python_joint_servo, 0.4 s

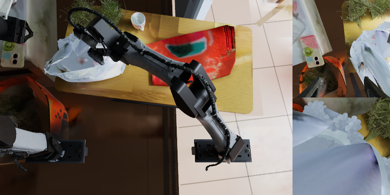R joints 51 138 116 -30 -7 -9, 373 176 80, 29 55 -78, 88 -47 0, 38. L joints 14 92 99 -76 10 24, 349 366 255, 37 -10 -92, -22 -98 1, 70. Camera -2 0 871, 23 -3 -97, 0 -100 3
right.servo_j([0.885, 2.404, 2.018, -0.522, -0.123, -0.149])
right.gripper.move(0.038)
left.servo_j([0.243, 1.613, 1.730, -1.331, 0.182, 0.426])
left.gripper.move(0.070)

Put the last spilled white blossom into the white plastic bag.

right.servo_j([0.856, 2.340, 2.152, -0.729, -0.160, -0.200])
